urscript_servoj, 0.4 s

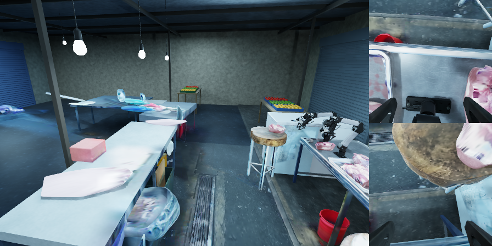R joints -2 78 71 -44 3 3, 370 -204 212, 62 -7 -78, -11 -99 0, 91. L joints -4 65 77 -88 -2 -7, 194 183 225, 22 4 -97, 7 -100 -2, 91. Camera 1486 2550 1082, 17 -94 -30, -98 -18 0
servoj([-0.0385, 1.3631, 1.2409, -0.7620, 0.0574, 0.0460]) # right
rq_move(2) # right
servoj([-0.0696, 1.1384, 1.3438, -1.5440, -0.0413, -0.1277]) # left
rq_move(3) # left

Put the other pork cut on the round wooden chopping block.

servoj([0.1672, 1.1303, 1.1176, -0.9333, 0.1714, 0.2187]) # right
rq_move(0) # right
servoj([-0.0650, 1.1412, 1.3623, -1.5257, -0.0128, -0.0995]) # left
rq_move(0) # left
